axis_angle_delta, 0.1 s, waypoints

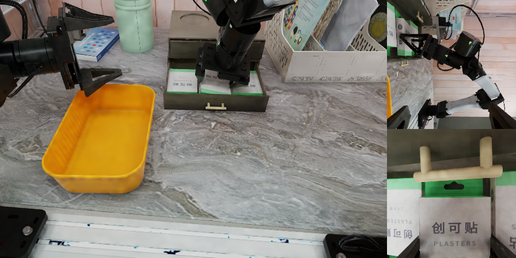R 387 -41 37, 37 20 -91, 6 -98 -19, 71. L 263 147 174, 40 -91 -1, 2 0 100, 91. Camera -163 -16 397, 73 3 -69, 7 -100 3

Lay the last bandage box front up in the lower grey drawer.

right position: 0.1 -0.9 0.2; rotation: -0.98 -0.19 -0.09 11.7; gripper: 6.9
left position: 0.0 0.0 0.0; rotation: 0.06 -0.46 0.88 0.4; gripper: 9.1
